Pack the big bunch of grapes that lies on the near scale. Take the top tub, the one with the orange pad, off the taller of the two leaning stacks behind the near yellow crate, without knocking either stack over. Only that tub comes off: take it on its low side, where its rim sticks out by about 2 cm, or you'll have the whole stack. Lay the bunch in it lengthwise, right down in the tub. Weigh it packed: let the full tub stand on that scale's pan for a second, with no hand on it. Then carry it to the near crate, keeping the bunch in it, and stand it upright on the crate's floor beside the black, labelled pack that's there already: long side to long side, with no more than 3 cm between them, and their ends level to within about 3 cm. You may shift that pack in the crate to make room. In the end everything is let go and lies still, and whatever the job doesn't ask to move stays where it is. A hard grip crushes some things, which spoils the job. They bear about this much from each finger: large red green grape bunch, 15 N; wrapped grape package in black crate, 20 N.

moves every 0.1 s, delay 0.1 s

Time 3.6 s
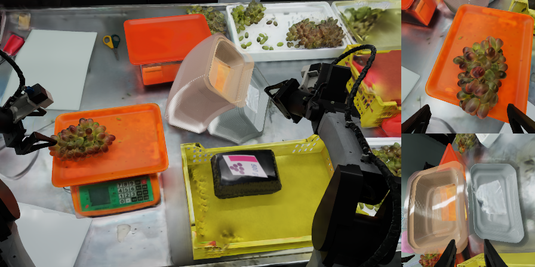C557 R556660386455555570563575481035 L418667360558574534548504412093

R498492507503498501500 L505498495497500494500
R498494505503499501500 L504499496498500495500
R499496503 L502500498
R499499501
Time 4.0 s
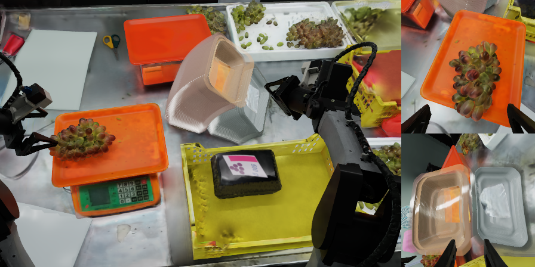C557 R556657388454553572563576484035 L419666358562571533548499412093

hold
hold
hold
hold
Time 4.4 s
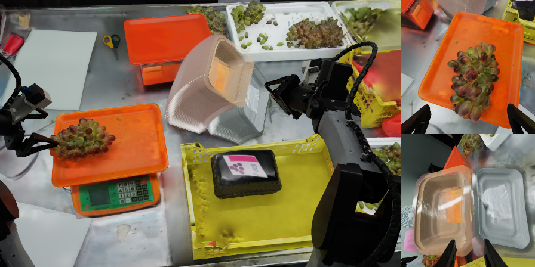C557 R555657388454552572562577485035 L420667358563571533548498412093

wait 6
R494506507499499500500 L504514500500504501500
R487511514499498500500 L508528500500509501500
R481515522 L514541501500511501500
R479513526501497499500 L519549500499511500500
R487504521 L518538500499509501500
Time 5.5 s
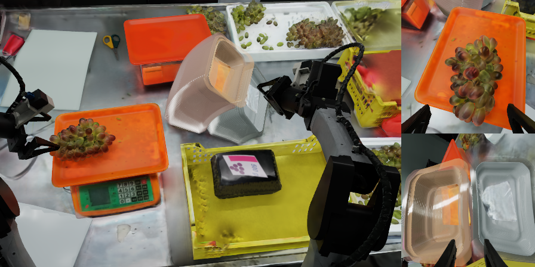C557 R549664392450554568562577484035 L421675358565570528542498409093

R492500521503500499500 L519529504501507502500
R494499519503501499500 L517523506501504502500
R495499518503501499500 L516522504500503502500
R493502516502501498500 L517518505
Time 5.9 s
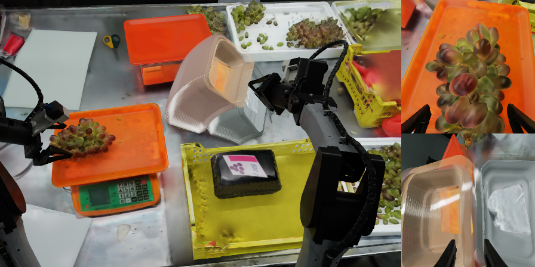C557 R546666397449553568562577486035 L426683360566570525536499407093

R494502514 L516515505
R496500515502502498500 L516513504
R498498512502502499500 L513510502
R499497511502502499500 L511506502
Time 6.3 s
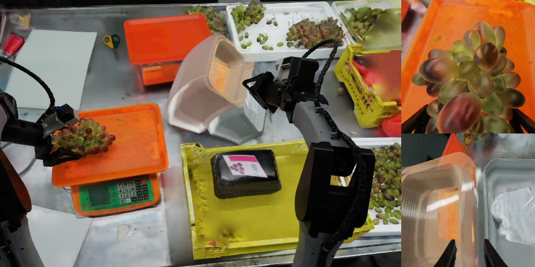C557 R543669400449553568563577486035 L430687361567571524535499406093

R499497510502502499500 L510503502
R498498511502501499500 L510501503
R497498511 L511500503
R497499511 L511499504
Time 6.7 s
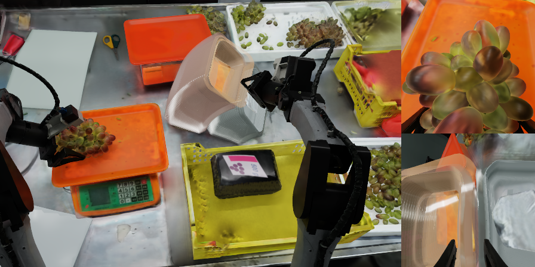C557 R542670402449553568562577486035 L431688361567571524536498407093

R498498509502502498466 L510499503501499501495
R500496507502502498466 L508498503501500501495
R501495505502502499485 L508498503502500502495
R501497503 L508496504503501502495
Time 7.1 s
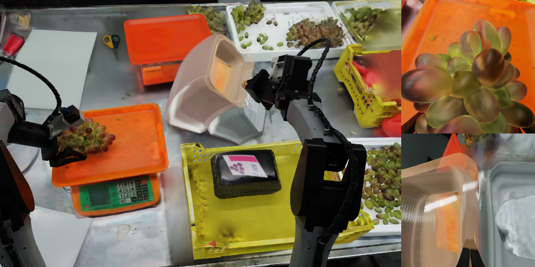C557 R542670404450553569562577487002 L432689361567571523537496407089

R501497503 L507496504503501502495
R501496503 L507496505503501502495
R501497503 L507496505503501502495
R501497502 L506496503503501502495
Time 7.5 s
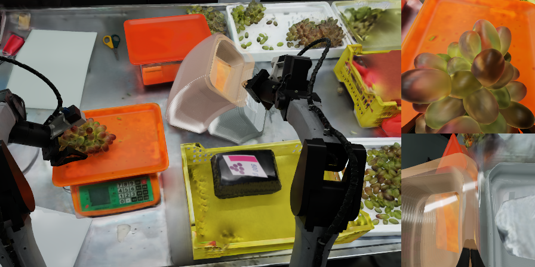C557 R542670404450553569562577486002 L433689362566571524537497407085

R501497502 L504496502502501501495
R500497502 L504496502502501501507
R500497501 L504496502
L504496502
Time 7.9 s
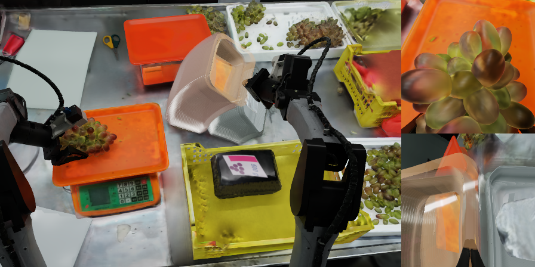C557 R542669405451552570563577487002 L433689362566571524537498407084

L503497501
L501497500
L500498498
L499497498
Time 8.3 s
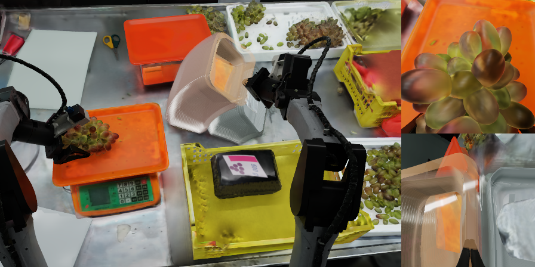C557 R542669405451552570563577487002 L434688363565572524536499407084

L499497498
L499497498
L499497498
L499497498
L499497498
L499497498
L499498498
L500498498
L500498498
L500498499
L500498499
L500498499
L500498499
L501498499
L501498499
L501498499
L501498499
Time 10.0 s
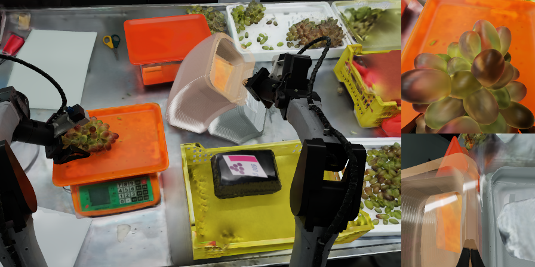C557 R542669405451552570563577487002 L434688363565572524536499407084

hold
hold
hold
hold
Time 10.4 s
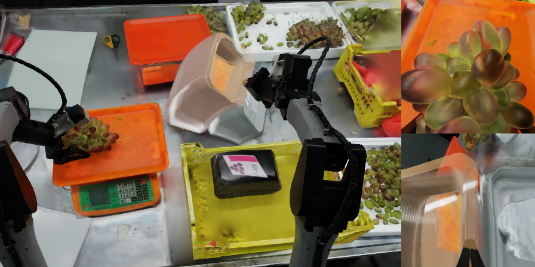C557 R542669405451552570563577487002 L434688362566572524536498407084

hold
hold
R505493499 L500485502
R510485497 L500472502
R518472496 L499458501501496501500
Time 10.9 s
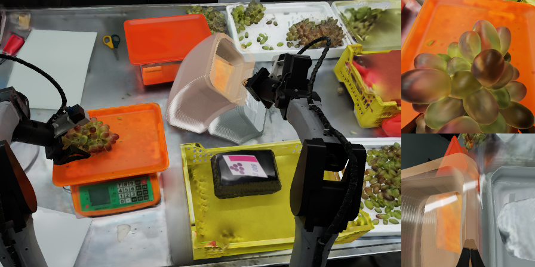C557 R542669404451553569563577486002 L435687361566571523536496407084

R523459495 L497449503503491501500
R529452491502500498499 L497454502504485502500
R529450484502499498499 L497461502504482502500
R522454481501498498499 L496476503504482501500
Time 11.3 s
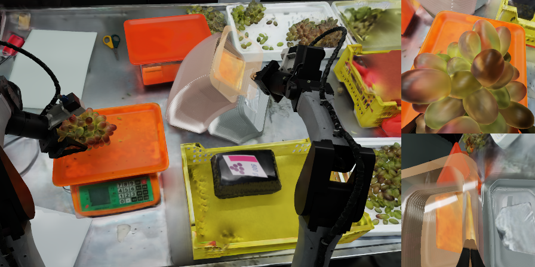C557 R549661404451553569562577485002 L436673359564572528545495411084

R510458469501497496499 L493487508504481502500
R501461459502496494499 L491493512505481502500
R496466449502495493499 L489492514506480503500
R497474461503496495499 L489489517508485504500
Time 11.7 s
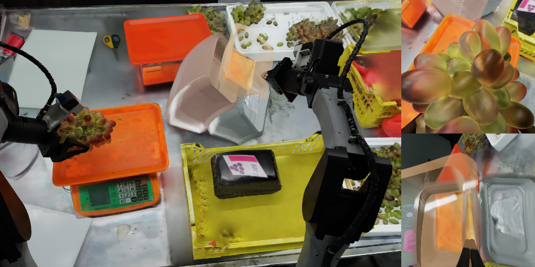C557 R551653395451556567565575485002 L437672355560572535559490420084

R498482463503496495499 L488486519509485505500
R498490461502497494499 L488485520510484505500
R496493453501497493499 L488487517509482505500
R498486464503497494499 L488488518510486505500
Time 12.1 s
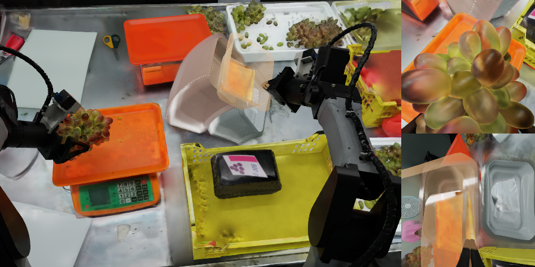C557 R550653383450559564568572487002 L436670354554573542570489430084

R498481464504497493499 L488486520511485506500
R498485461503497492499 L488486521512484507500
R497492452501497492499 L489485520511482507500
R499492462501499493499 L489484522512486507500
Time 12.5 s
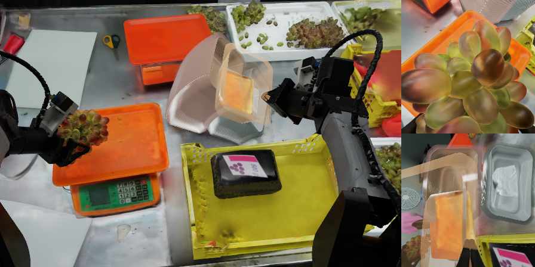C557 R548650371450560563572569491002 L436670351547575547580487441084

R499491462501499493499 L487482525513485507500
R498493460501498492499 L485482525513484507500
R496497452500498492499 L485482523513482508500
R497496461500498493499 L486481524513485508500
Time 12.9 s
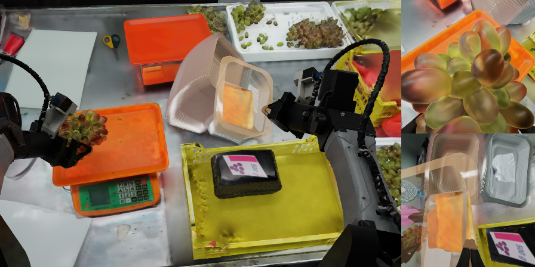C557 R547648360452562562575566493002 L436670350540576551587487452084

R489498466500497492499 L485479526515484508500
R481503468500496491499 L484478527515482508500
R473509463499496490499 L483479526515480509500
R465510473499495490499 L483476526515479509500
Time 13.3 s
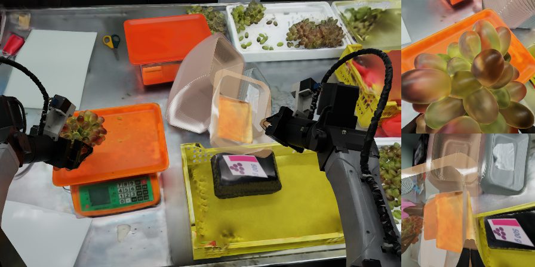C557 R542649350453565560579561496002 L436669348532578554593487464084

R464509487501497489499 L481474527516479510500
R465512499501498490499 L480473528517478510500
R478511502501501492499 L479473530517482510500
R480510507502502493499 L479472530517481509500
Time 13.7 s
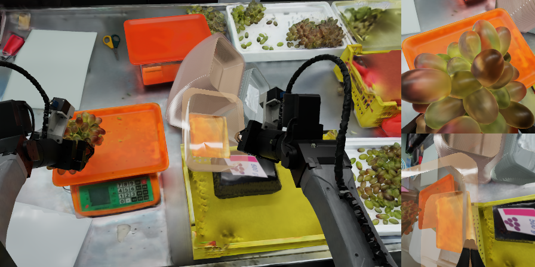C557 R527651346454569556584554504002 L436669347521580557597489479084

R478512512502502493499 L479471531517480510500
R468517514501501493499 L479470529518479510500
R476514511501501494499 L480470529518482510500
R478509513502502494499 L479469530519481510500
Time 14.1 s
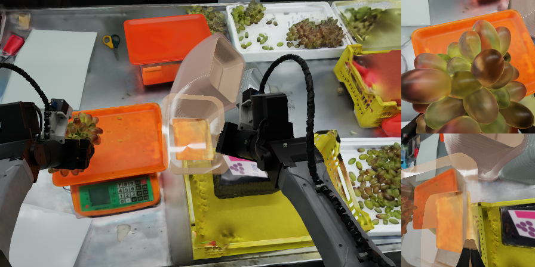C557 R517657347456572553587548506002 L436669345513581557599490492084

R476505516504502494499 L478468531519479510500
R468506518504501494499 L478467530519478510500
R474501516505501495499 L479466531519481510500
R476500518505502496499 L477465530520480510500
